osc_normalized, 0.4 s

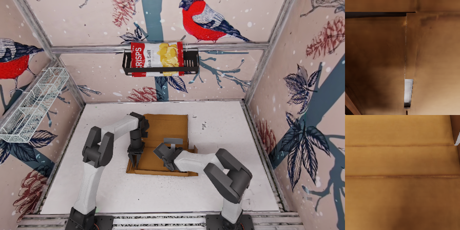R 282 -64 15, 63 -4 -78, -7 -100 0, 41. L 261 132 35, -45 3 -89, -6 -100 -1, 15. Camera -127 -76 887, 65 1 -76, 0 -100 -2

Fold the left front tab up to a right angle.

[0.000, 0.000, 0.000, 0.000, 0.000, 0.000, -0.13, -0.001, -0.002, 0.000, 0.003, -0.003, 0.007, 0.69]
